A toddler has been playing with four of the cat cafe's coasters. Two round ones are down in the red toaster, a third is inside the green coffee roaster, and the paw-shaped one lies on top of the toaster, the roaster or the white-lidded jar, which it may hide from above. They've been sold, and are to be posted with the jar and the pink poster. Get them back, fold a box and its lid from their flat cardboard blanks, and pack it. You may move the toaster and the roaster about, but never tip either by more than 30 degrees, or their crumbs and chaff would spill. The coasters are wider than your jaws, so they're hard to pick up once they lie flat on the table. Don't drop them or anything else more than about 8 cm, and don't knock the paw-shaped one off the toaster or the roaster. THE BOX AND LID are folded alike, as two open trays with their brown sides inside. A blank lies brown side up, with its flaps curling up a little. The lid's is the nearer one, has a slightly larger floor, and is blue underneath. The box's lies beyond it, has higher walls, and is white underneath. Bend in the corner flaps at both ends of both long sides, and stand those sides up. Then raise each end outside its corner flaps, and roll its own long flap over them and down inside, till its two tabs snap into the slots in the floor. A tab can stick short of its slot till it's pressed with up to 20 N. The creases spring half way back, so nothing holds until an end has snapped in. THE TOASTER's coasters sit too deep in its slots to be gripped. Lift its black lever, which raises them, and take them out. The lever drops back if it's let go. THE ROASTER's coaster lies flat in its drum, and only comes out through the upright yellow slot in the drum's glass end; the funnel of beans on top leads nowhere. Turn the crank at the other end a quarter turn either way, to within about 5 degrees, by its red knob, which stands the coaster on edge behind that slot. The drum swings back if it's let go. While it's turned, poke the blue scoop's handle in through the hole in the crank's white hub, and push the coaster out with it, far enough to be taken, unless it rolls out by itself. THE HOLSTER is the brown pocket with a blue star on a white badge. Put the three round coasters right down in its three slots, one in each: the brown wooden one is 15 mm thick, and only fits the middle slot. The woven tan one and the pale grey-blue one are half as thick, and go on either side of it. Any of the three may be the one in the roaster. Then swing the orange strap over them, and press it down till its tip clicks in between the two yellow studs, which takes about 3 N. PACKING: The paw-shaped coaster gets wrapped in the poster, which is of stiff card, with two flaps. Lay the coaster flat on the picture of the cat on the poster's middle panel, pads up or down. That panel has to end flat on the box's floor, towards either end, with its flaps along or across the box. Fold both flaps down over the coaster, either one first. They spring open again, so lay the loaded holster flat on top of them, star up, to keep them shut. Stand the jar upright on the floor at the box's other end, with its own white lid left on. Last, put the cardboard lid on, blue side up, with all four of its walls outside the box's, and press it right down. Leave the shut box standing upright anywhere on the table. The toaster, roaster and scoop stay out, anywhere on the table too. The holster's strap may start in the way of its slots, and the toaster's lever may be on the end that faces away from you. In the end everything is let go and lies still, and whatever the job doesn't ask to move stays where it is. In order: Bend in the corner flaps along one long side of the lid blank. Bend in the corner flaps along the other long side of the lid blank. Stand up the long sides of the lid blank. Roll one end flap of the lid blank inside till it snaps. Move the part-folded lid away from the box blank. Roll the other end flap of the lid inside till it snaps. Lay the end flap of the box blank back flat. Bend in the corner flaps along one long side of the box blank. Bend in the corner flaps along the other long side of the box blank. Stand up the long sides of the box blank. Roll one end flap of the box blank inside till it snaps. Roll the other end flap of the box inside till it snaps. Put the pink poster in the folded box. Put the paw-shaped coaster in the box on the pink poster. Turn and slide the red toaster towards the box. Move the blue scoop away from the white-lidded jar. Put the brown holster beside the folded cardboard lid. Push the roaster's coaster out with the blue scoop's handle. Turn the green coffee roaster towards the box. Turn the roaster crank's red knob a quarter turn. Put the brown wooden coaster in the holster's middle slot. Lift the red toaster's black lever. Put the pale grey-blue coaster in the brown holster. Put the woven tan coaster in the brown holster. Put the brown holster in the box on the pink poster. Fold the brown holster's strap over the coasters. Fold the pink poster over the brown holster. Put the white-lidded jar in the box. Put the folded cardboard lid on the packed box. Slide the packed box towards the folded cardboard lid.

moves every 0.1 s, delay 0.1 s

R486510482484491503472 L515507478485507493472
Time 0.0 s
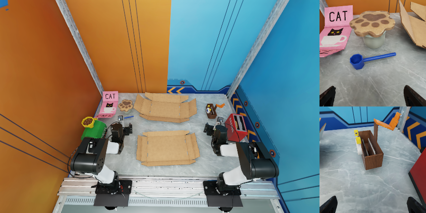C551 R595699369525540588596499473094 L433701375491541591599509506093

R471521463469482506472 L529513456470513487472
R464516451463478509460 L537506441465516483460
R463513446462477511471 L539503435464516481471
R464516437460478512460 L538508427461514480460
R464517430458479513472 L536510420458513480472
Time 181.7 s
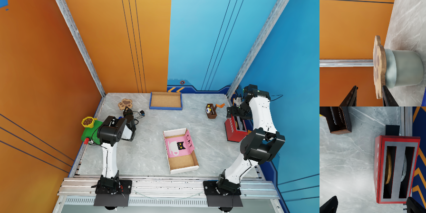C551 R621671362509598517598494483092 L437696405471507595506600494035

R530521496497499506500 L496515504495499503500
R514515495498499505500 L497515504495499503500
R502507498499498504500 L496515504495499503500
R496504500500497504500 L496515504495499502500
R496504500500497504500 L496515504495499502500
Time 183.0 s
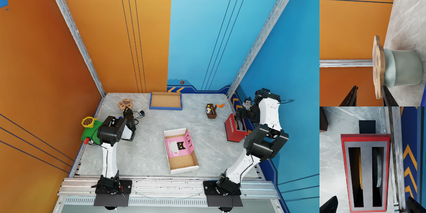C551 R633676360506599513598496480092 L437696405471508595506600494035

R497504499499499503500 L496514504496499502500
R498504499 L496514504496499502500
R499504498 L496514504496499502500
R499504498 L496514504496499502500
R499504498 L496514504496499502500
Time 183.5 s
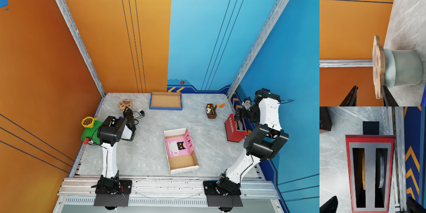C551 R632676360504599514598498482092 L437696405470508595506600494035

R499504498 L497512503496499502500
R499504498 L498509501497500502500
R499504498 L499504501
R499503498 L500502501499500501466
R499502498 L500502500499500501466
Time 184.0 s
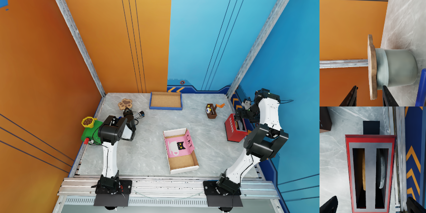C551 R632677360504599513598499482092 L436699406470510595504600491024

R500501498 L500502500499500501487
L500502501499500501495
L500502501499500501495
L500502500499500501495
L500502500
L500502500
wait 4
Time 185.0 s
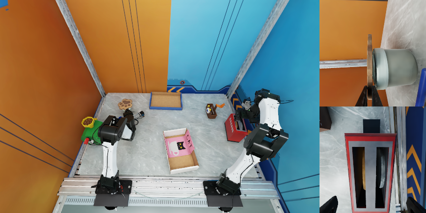C551 R632677360503599513598499482092 L436699406470510595504600491007

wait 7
L501501497
L503500493
L504500490
L505500486
L503500487
L503499490
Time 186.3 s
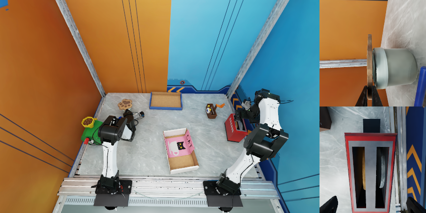C551 R632677360503599513598499482092 L436699405470509595503600491007

L503499492
L503499492
L503499492498500500525
L503499492498499500525
L503498493499499500518
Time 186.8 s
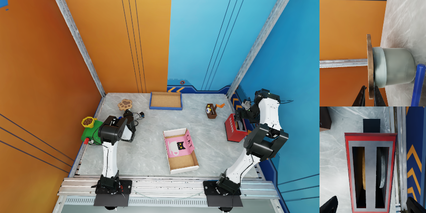C551 R632677360503599513598499482092 L436700404470510595503599490021

L503492495
L503490496
L503490496
L501491498
L499491500
L497492502
L497492504
L495493505
L494494507
L496495505
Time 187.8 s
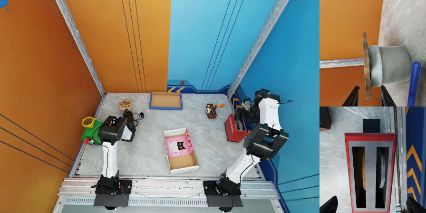C551 R632677360503599513598499482092 L435701404469512594503599489030

L499496503
L501495501
L502495501
L501495501
L501495501
L501495501
L501495501
L501495501
L501495501
L501495501
L501495501
L501495501
L500496500
L501496500
L500496500
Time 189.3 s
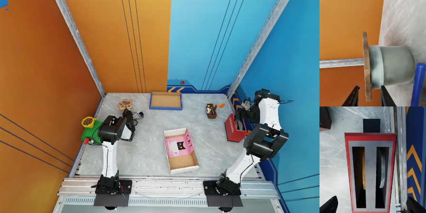C551 R632677360503599513598499482092 L434701405469511594503599489030

L498496501
L496496502
L495495503
L493496503
L495497502
L498498501
hold
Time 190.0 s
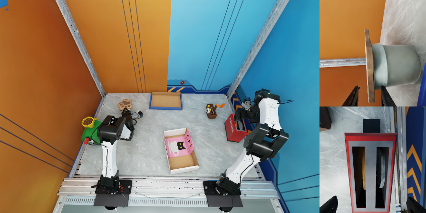C551 R632677360503599513598499482092 L432700406469511594504599490030

hold
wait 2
L500498500500501500470
L500499500500501500470
L499499500500500500489
L499501499499500500494
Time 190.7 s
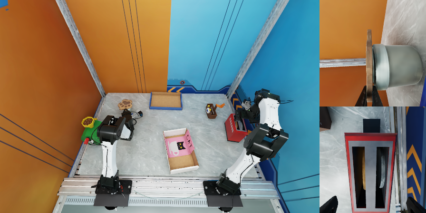C551 R632677360503599513598499482092 L432700407470510595504600491007

L499502499499500500494
L499502499499500500494
L499502499
L499502499
L499502499
L499503499
L499503499
L499503499
L499503498
L499503498
L499503498
L500503498
L500503498
L500503498
L500503498
L499485498
L499466498500499500494
L500453498
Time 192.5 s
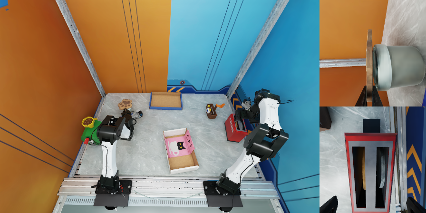C551 R632677360503599513598499482092 L432699407470510595504599490007

L500445499
L507450495500498499494
L513457492497498499494
L533461486496499499494
L552462480496501498494
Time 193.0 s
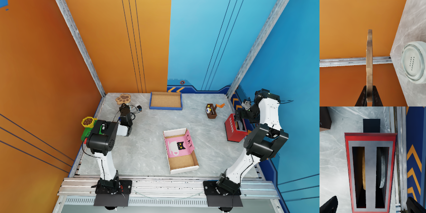C551 R632677360503599513598499482092 L434680405469511595503599490007

L565468475496502497494
L566473471496502496494
L561477467496500496494
L557479464495499496494
L554478459496499496494
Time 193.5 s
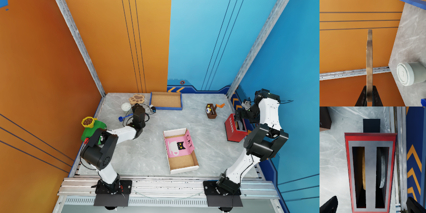C551 R632677360503599513598499482092 L462671394480518596503598483007

L552476456496499496494
L549479452496499496494
L548482451496499496494
L546493448495499498494
L545503446494499500494
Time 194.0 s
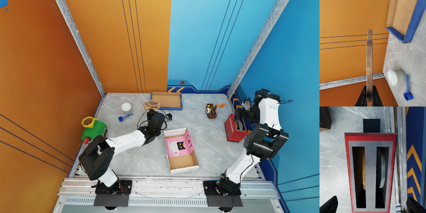C551 R632677360503599513598499482092 L488665375489525596503597475007

L541503443494499501494
L539501442495499502494
L536498440495500502494
L533495438496500502494
L532496437495501501494
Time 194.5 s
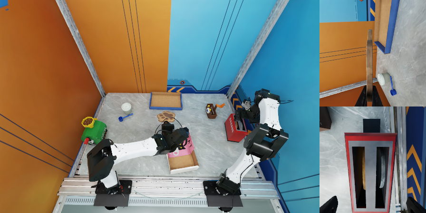C551 R632677360503599513598499482092 L510665351498534594500594466007

L532498436495502500494
L529511439493503501494
L526523442491504502494
L513526467484502504494
L502523490478501504494
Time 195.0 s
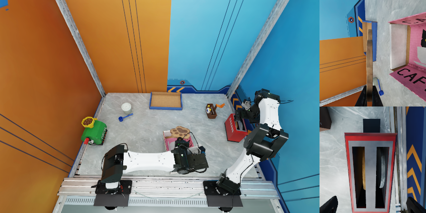C551 R632677360503599513598499482092 L527668325508545589497589455007

L495523505477499502494
L494528509478498500494
L497522502485500500494
L500514496491501501494
L501508495496502502494
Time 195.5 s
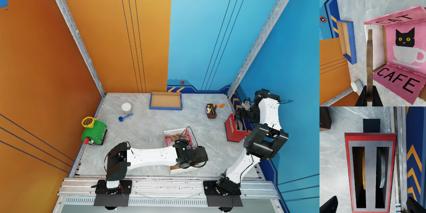C551 R632677360503599513598499482092 L526676326506566575498575434007

L500505497
L499504498
L499503499
L499502499
L498502500
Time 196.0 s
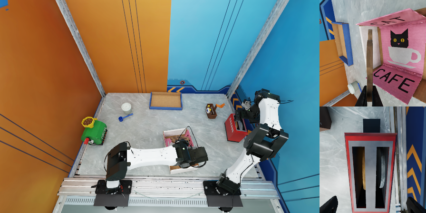C551 R632677360503599513598499482092 L527677325507568573497573432007

L498502500
L498502500
L498502500
L498502500
L498502500
L499502500
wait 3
L499510504500500501494
L498519507498500501494
L499526509497500501494
L501528511496500499494
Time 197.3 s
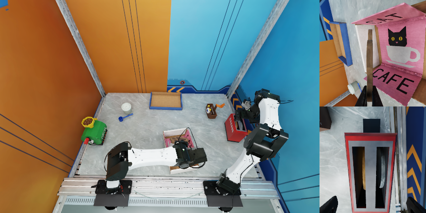C551 R632677360503599513598499482092 L525681325506569573494573432007

L504526510495500498494
L506525508495501497494
L507521506496501497494
L506520505497501497494
L506518504497501497494
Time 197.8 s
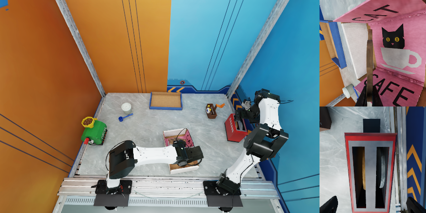C551 R632677360503599513598499482092 L525690329504571570493570429007

L506517504498501497494
L505511503498500497494
L505506502498500497494
L506505502498500497516
L506507502498500497516
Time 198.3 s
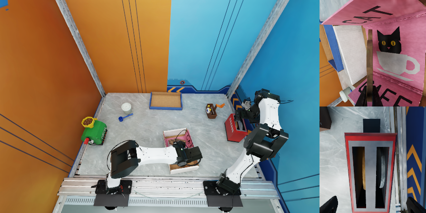C551 R632677360503599513598499482092 L525695330505571570493570429008

L506510502498500498532
L505512502498500498520
L504512501499500499527
L503511500499500498518
L503510498499500498522
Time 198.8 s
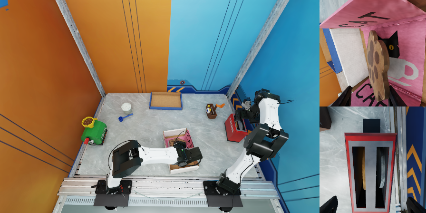C551 R632677360503599513598499482092 L526698330506571570494570429053

L503509497500500498514
L503509496500500498518
L503509496501499498511
L503508496501499498513
L503507495502499498508
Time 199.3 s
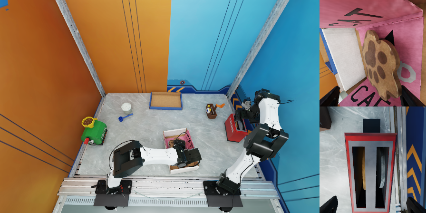C551 R632677360503599513598499482092 L526701330505571570493570429083

L503505493502499497508
L502504491501499497500
L502502489501498497500
L502499487501498497500
L501493486
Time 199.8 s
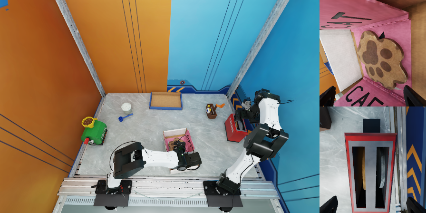C551 R632677360503599513598499482092 L526703327506571571493571430093

L499487485
L498477487
L499466488
L498444491501498497500
L495428492502498497500
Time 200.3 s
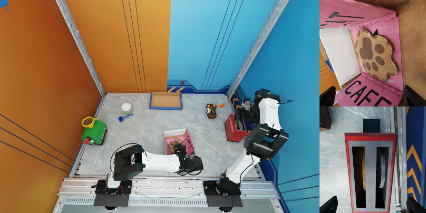C551 R632677360503599513598499482092 L526700321504571571491571430093

L494423495502498496500
L494428498502498497500
L494455499500498498500
L495477498
L494489498
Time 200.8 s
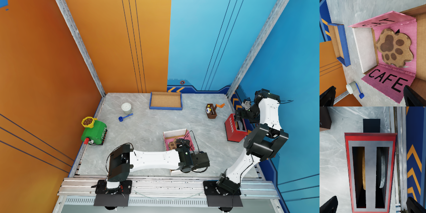C551 R632677360503599513598499482092 L527680320506570572494572431093

L497490498
L499489498499499497500
L501489498499499496500
L501489499499499496500
L501489499499499496500
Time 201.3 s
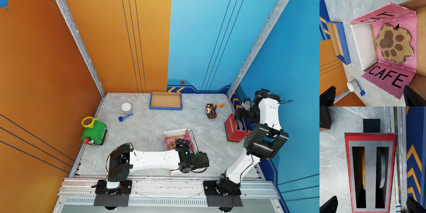C551 R632677360503599513598499482092 L526680320504570571492571430093

L501489499500499496500
L502489498500499496500
L502489498500499496500
L501489499499499496500
L501489499499499496500
L502489499500499496500
L502489498500499496500
L502489498500499496500
L501489499500499496500
R499511503 L482479515491497500496
R498522506500501500500 L463470530482494505500
R499529508 L450470544476492504492
R502529510 L445475549475491502494
R503527513504501498500 L444495541474494501491
R503527514504501498500 L448509535474497499494
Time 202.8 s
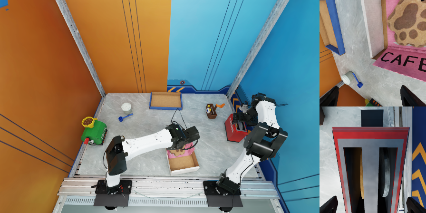C551 R631686359502599510598500481092 L511674338491582556499557418083

R503518513503501498500 L450516534475498496492
R503509512503501498500 L452520534476498493494
R501502510503500498500 L453521533479498489492
R500500507 L455523533481499486495
R499500505 L455523534483500484495
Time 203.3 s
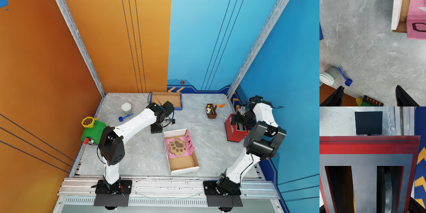C551 R632692361503599512598500480092 L487681357486594530512532406070

R499501504 L456519536486500481500
R498501504 L455518537489500479500
R498501504 L455516536492500478500
R498500504 L454514534494500477500
R498500503 L453512534497500476500
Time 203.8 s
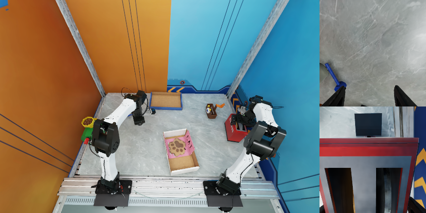C551 R632692361503599512598500480092 L461690373500599513527512405066

R498500504 L452510534500499475500
R498500504 L450508534503498475500
R498500504 L448508533507498475500
R498500504 L447508533510498476500
R498500504 L451512527511497478500
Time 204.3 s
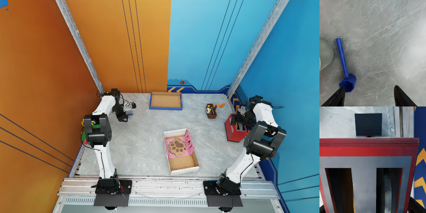C551 R632692361503599512598500481092 L433699386522597511540502408066

R499500503 L455514523511497480500
L474509513508498485500
L489502507505499490500
L503493506504501493500
L510490506504503494500
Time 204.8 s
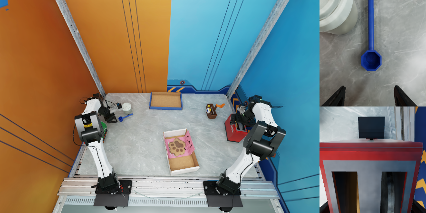C551 R632692362503599513598499481092 L414707390533593518549500413066

L511490506504502494500
L510490506503502494500
L510490506503502494500
L510490506503502494500
L511491505503502494500
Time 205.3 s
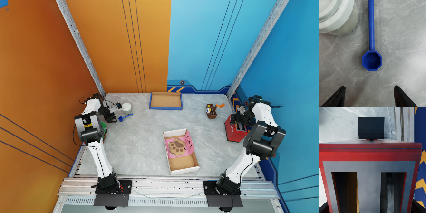C551 R632692363503599513598499481092 L414706390533593518548501412066

L511492504503502493500
L511492504503502493500
L511492504503502494500
L510492504502501494500
L510492504502501494500
L510492504502501494500
L510492504502501494500
L510492504502501494500
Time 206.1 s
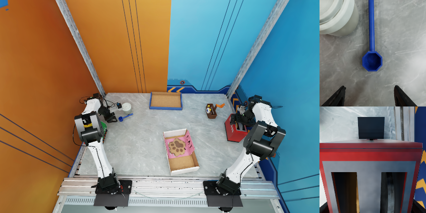C551 R632692362503599513598499481092 L414706390533592519548501412066

L509493503502501495500
L507495502501501496500
L505498501501501497500
L503498500
L503499500
